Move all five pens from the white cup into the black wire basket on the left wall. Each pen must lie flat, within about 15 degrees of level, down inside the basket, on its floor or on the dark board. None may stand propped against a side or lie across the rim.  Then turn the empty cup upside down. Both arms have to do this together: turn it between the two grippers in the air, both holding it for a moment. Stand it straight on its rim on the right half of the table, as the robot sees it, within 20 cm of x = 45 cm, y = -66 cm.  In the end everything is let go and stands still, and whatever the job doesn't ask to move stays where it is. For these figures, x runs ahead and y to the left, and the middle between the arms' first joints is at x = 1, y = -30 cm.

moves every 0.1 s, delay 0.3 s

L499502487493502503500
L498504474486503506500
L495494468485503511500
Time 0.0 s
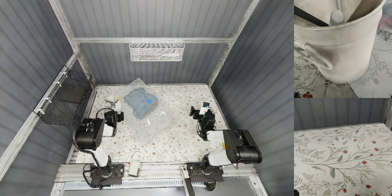C550 R599686382513524596599503486095 L436706386487546588599510509095

L494485468488503516500
L493490468480506525460
L492498466472507533460
L506496479465514531473
L517488492462520526493
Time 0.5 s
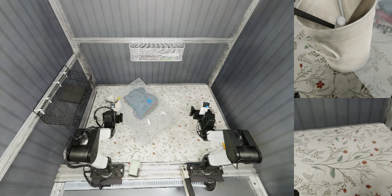C550 R599686382513524596599503486095 L435700379485551585598520505086

L513476500460521519500
L505475499457520516500
L498474497457523512500
L496471498458527509500
L483456503471529511500
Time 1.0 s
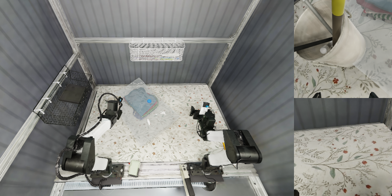C550 R599686382513524596599503486095 L440687382482569570586546477050

L475442510484531513500
L472445509495528518500
L474451512503524521500
L489480502499518516500
L500498496496512509500
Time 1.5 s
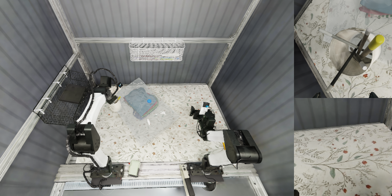C550 R599686382513524596599503486095 L433664394486582555567549444050

L503503495496507504500
L502502495497504502500
L502502496497502501500
L502502496497502500500
L502502496
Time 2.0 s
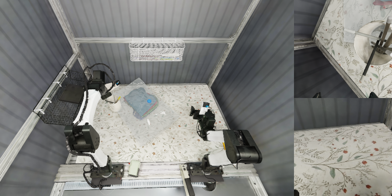C550 R599686382513524596599503486095 L428656396484579559549559435050

L502501497
L502500498
L502499499
hold
hold
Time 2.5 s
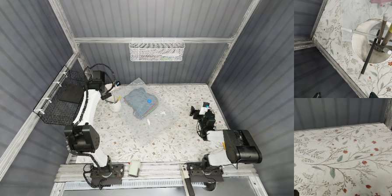C550 R599686382513524596599503486095 L429656395484580558547558433050

hold
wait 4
L497498506502510513500
L493497512504520526500
L492512510501528536500
L491526504497532542500
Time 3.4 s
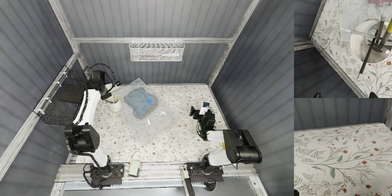C550 R599686382513524596599503486095 L429656395485580558546557432050

L491533497494532540500
L492531495494531537500
L492529499497525525500
L492528502498519515500
L488515512502511508500
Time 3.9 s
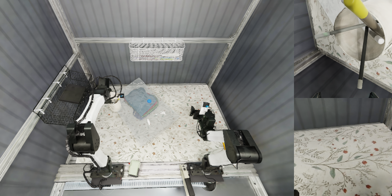C550 R599686382513524596599503486095 L428670395477579557497558419050

L484507519505506505500
L479510519504501503500
L478515517502499502500
L484513509500498501500
L489510502499497501500
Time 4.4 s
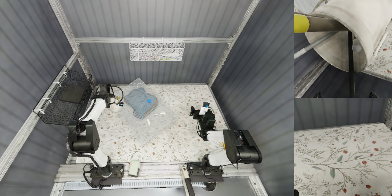C550 R599686382513524596599503486095 L425680396476577559471552420050

L494502500
L495498500
L495498500
L495498500
L495498501
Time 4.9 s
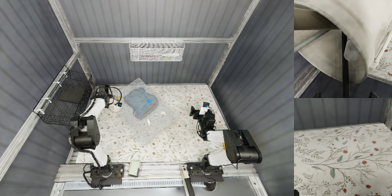C550 R599686382513524596599503486095 L422685398475578557472550418050

L495498500
L495498501
L496499501
L497499501
L498499500
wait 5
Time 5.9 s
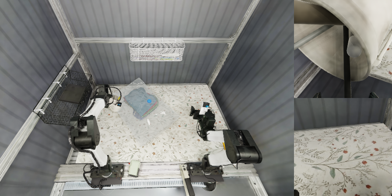C550 R599686382513524596599503486095 L421685399474578557472551418050

L500501499500500499460
L500501499500500499460
L500501499500500500469
L501501499500500500490
L501501499500501500495
L501501499500501500495
L501501499500501500495
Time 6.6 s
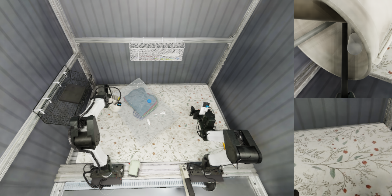C550 R599686382513524596599503486095 L420685399474578557473551418006

hold
hold
hold
hold
L495495491495500502495
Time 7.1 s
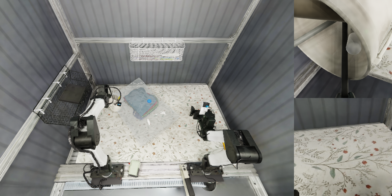C550 R599686382513524596599503486095 L420685399474577558473552419006

L491489484492500504495
L488478482492500505495
L486468483493500505495
L487461485496498503495
L490458486498496501495
L498455480498497500495
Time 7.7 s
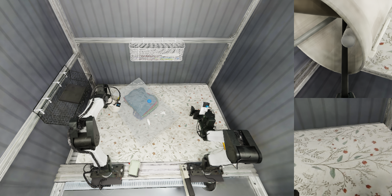C550 R599686382513524596599503486095 L419683396472579554472547417006

L505453474497498499495
L512448470498498495495
L516445468499498492495
L514444472505489483495
L513446477510482474495
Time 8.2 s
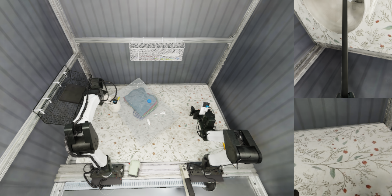C550 R599686382513524596599503486095 L416667391470580552473546415006

L509448481515476466495
L504448483517472461495
L494445485522471459495
L488441489526470458495
L480450488526470458495
